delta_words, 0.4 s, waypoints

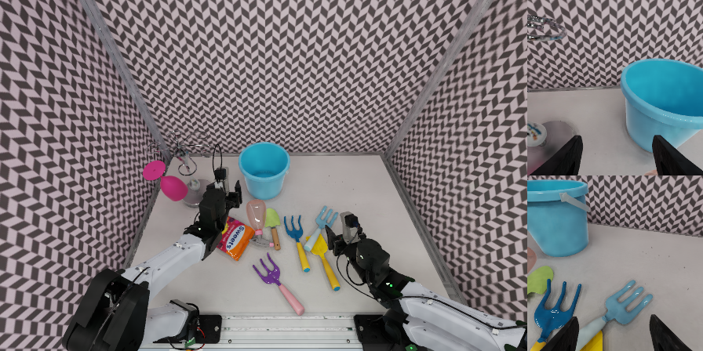R 242 671 319, -22 32 92, 97 -3 24, 65. L -131 586 445, 7 22 97, 100 -1 -7, 65. Camera 798, -1 77 63, 100 1 0

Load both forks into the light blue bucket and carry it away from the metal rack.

R left 75 down 31 near 117 tipnear 18 ccw 12 tipright 8 close 16 L right 41 up 21 away 75 tipnear 18 ccw 8 tipleft 2 close 17
